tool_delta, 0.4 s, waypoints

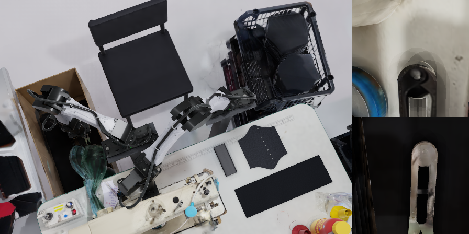R -447 2002 526, -1 100 7, 93 -2 37, 44. L -98 1699 184, 9 90 -43, -34 43 84, 21. Camera 2189, 0 96 29, 100 0 0

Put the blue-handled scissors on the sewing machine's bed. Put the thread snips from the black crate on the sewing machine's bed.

R500501506500500500508 L500500501500500500514
